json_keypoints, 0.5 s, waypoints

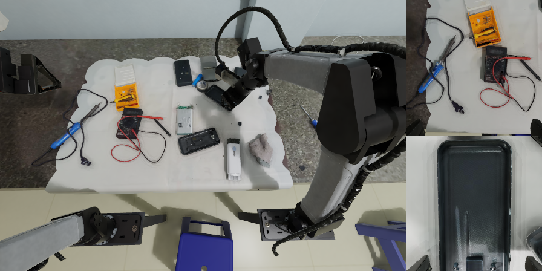R 445 -124 32, 25 28 -93, 74 -67 0, 83. L 276 330 307, 48 1 -88, 0 -100 -1, 93. Camera 42 -6 552, 42 -1 -91, -2 -100 0
{"right": {"points": [414.2, -157.4, 143.5, 406.6, -89.1, 32.4, 483.0, -158.7, 32.5]}, "left": {"points": [218.4, 328.2, 411.8, 276.2, 273.3, 305.7, 275.7, 386.5, 307.3]}}

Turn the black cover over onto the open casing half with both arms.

{"right": {"points": [410.6, -160.8, 126.3, 400.3, -93.1, 15.0, 477.1, -162.5, 13.8]}, "left": {"points": [218.4, 328.2, 411.9, 276.1, 273.3, 305.8, 275.6, 386.5, 307.3]}}
